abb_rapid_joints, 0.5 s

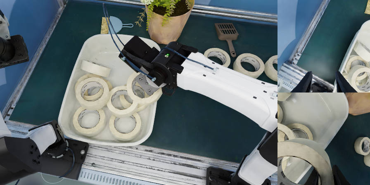R joints 64 101 91 -61 27 10, 245 16 191, 53 6 -85, 65 -66 36, 22. L joints 33 59 73 -75 2 3, 189 420 262, 43 23 -87, 49 -87 1, 42. Camera -117 -1 746, 47 9 -88, 19 -98 0
T_ROB_R: MoveAbsJ [63.7,101.5,91.0,-61.0,26.6,9.9], vmax, fine, tool0;
T_ROB_R: g_MoveTo 22.0;
T_ROB_L: MoveAbsJ [32.7,58.7,72.9,-75.3,2.3,3.0], vmax, fine, tool0;
T_ROB_L: g_MoveTo 41.8;

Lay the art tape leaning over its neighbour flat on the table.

T_ROB_R: MoveAbsJ [53.6,96.8,87.2,-62.3,23.5,9.2], vmax, fine, tool0;
T_ROB_R: g_MoveTo 0.0;
T_ROB_L: g_MoveTo 41.9;
